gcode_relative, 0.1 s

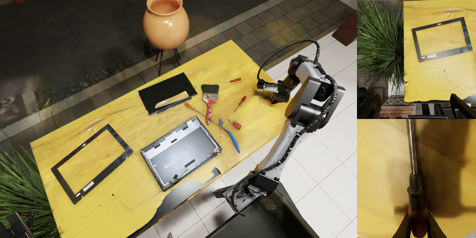R 239 -664 13, -1 0 -100, 54 -84 0, 23. L 279 335 314, 46 2 -89, -1 -100 -3, 93. Camera 117 -23 792, 34 -22 -91, -54 -84 0

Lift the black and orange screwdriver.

T1 G91 G1 X0.1 Y-0.1 Z0.5 A0.0 B0.0 C0.0 S15.6
